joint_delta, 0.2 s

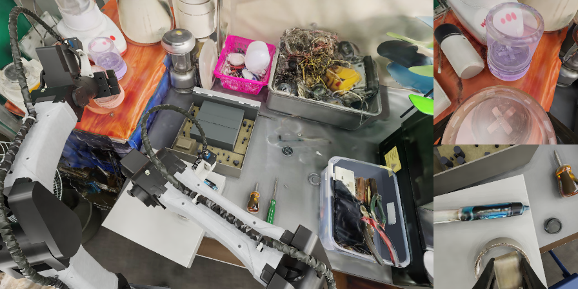R joints 58 120 111 -82 19 89, 257 79 131, 27 -19 -94, -52 -85 3, 29. L joints 17 109 97 -22 1 -1, 536 391 235, 80 23 -56, 29 -96 3, 93. Camera 84 9 699, 50 4 -86, 9 -100 1

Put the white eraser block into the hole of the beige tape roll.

R516504506498485511471
